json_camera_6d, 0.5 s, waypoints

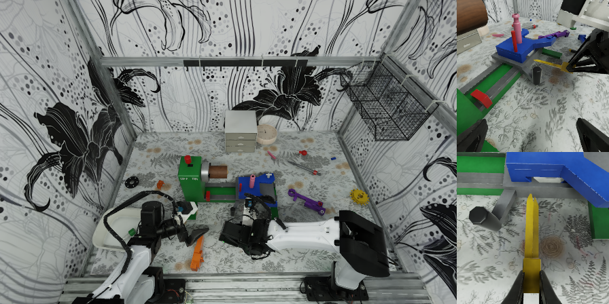R 73 279 828, 1 5 100, 100 0 -1, 17. L -106 243 808, 82 -10 56, 47 67 -57, 95. Camera 884, 0 -64 -77
{"right": {"position": [0.073, 0.279, 0.828], "rotation": [0.003, -0.999, 0.053, 1.000, 0.003, -0.009], "gripper": 0.017}, "left": {"position": [-0.106, 0.243, 0.808], "rotation": [0.323, -0.732, -0.600, 0.471, 0.674, -0.569], "gripper": 0.095}}

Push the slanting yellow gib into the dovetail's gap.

{"right": {"position": [0.072, 0.273, 0.831], "rotation": [0.009, -1.000, 0.006, 1.000, 0.009, -0.014], "gripper": 0.002}, "left": {"position": [-0.106, 0.243, 0.808], "rotation": [0.323, -0.732, -0.600, 0.469, 0.674, -0.571], "gripper": 0.095}}
